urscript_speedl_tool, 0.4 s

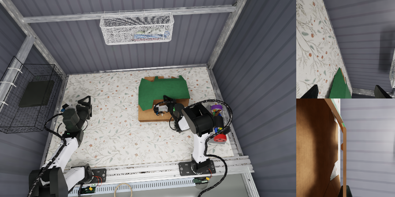R 99 888 534, -39 14 91, -2 -99 14, 2. L -352 778 439, 11 26 96, 20 -95 23, 72. Camera 962, -1 86 51, 100 1 0

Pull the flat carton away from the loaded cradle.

speedl(in_tool([0.111, -0.019, 0.013, 0.02, -0.36, 0.03]), a=5) # right
rq_move(255) # right
speedl(in_tool([0.000, 0.000, 0.000, 0.00, 0.00, 0.00]), a=5) # left
rq_move(59) # left
